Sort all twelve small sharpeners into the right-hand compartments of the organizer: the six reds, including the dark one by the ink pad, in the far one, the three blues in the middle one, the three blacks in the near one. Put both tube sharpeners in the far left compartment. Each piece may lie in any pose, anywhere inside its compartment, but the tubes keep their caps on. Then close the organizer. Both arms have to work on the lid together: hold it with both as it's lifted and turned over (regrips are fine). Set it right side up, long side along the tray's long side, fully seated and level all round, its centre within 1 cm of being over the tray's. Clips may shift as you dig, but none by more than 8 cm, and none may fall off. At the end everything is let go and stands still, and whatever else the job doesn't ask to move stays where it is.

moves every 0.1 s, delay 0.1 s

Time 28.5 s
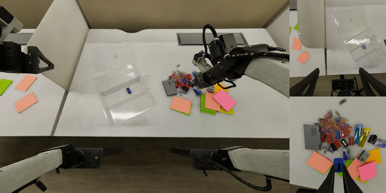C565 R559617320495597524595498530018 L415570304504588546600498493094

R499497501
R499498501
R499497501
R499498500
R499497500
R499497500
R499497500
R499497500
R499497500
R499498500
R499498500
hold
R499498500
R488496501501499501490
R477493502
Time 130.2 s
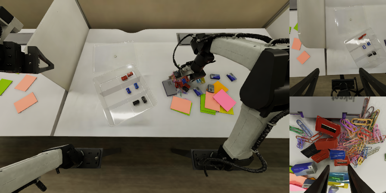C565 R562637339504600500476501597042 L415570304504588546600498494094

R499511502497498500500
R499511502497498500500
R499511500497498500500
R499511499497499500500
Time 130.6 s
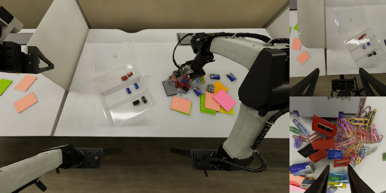C565 R561637340504600501475500597042 L415570304504588546600498494094

R499511499497499500500
R499511499497499500500
R499511499497499500500
R499511499497499500500
R499511499497499500500
R499511499497499500500
R499511499497499500500
R499511499497498500500
R499511499497498500500
R499515498496499500500
R499518498495499500500
R499521498495499499500
R499521496494499499500
R499517495495499500500
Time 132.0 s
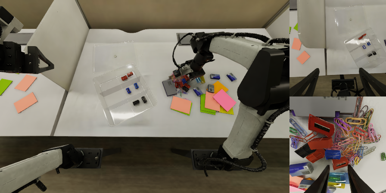C565 R561638341503600502475499597042 L415570304504588546600498494094

R500511494496499500500
R500505494497499500500
R500505493497498500500
R500505493497498500500
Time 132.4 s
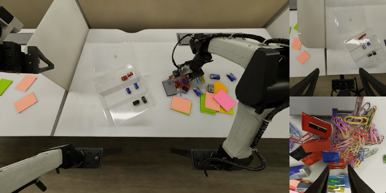C565 R561639342503600501475500597042 L415570304504588546600498494094

R500505493497499500500
R500506493497499500500
R499506493497499500500
R499506493497499500500
R500506493497499500500
R500506493497499500500
R500506493497498500500
R499506493497498500500
R500506493497499500500
R500506493497499500500
R500506493497499500481
R500506493497499500481
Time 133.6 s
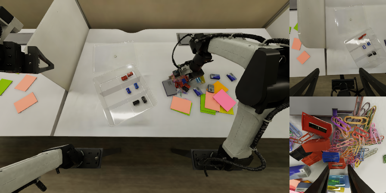C565 R561639342503600501475500597038 L415570304504588546600498494094

R499506492496499500489
R499506492496499500491
R500505492496499500491
R500505492496499500491
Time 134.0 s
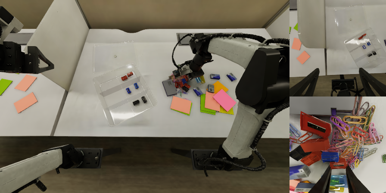C565 R561639342503600501475500597034 L415570304504588546600498494094

R500488493500499500490
R500471493505499501490
R500454493509499501490
R499438497514499502490
R498431504517499502490
R499433504517499502490
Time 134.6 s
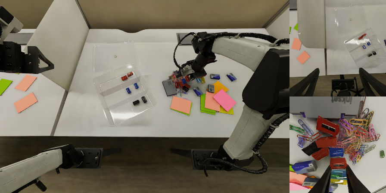C565 R562633339503600505475496597034 L415570304504588546600498494094

R499452502512499502490
R500469500507499501490
R500479499504499501490
R499481499504499500490
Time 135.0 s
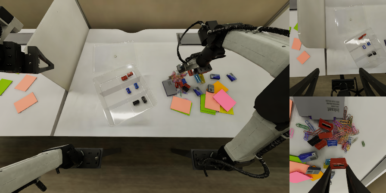C565 R561624340501599514475486596034 L415570304504588546600498494094

R499481499504499501490
R499480500504499501490
R499480501504499501490
R499479501504499501490
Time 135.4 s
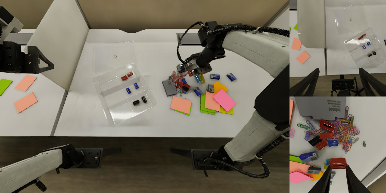C565 R561624340502599514475487596034 L415570304504588546600498494094

R499479501505499501490
R498479502505499501490
R498479502505499501490
R498479502505499501490
R499479502505499501490
R500500500500500500490
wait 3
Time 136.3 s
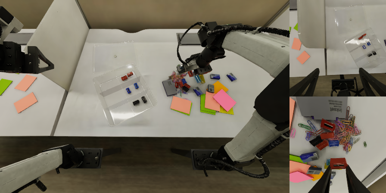C565 R562624339502599513475488596034 L415570304504588546600498494094

R500498501
R500498501
R489493501500503502490
R478488501500507504490
R467481501500511506490
R456475503501514508490
R455476502500515509490
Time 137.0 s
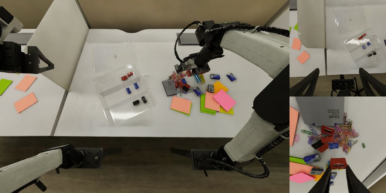C565 R557622339501599513480488597034 L415570304504588546600498494094

R455481500498518509490
R455485499497520510490
R459488499497519509490
R456490499497520510490
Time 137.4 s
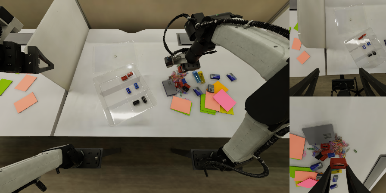C565 R543616339495599513494486599034 L415570304504588546600498494094

R454492500498521511490
R461494502498519510490
R458495502498519511490
R455495504499521512490
